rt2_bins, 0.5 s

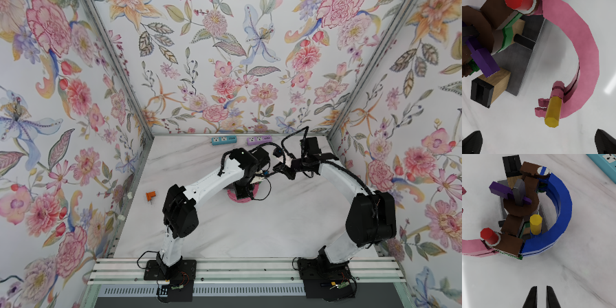R 375 -142 168, 31 67 -67, 93 -38 6, 7. L 290 32 172, 26 9 -96, -93 -25 -28, 93. Camera -128 70 892, 63 -1 -77, -1 -100 0

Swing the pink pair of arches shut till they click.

0 128 128 128 127 129 127 236 128 128 125 128 128 129 1
